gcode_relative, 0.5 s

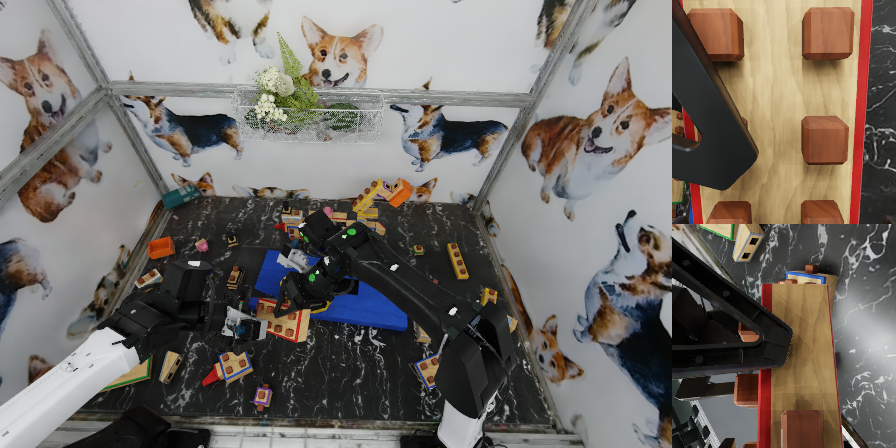R 220 45 210, -31 65 -69, 39 -58 -72, 44. L 216 94 185, 25 -77 -59, -84 13 -53, 85. Camera -49 -51 803, 65 0 -76, 2 -100 2

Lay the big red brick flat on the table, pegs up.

T1 G91 G1 X0.0 Y0.0 Z0.0 A0.0 B0.0 C0.0 S0.0
T2 G91 G1 X0.9 Y-2.4 Z-1.8 A0.0 B0.0 C0.0 S85.1
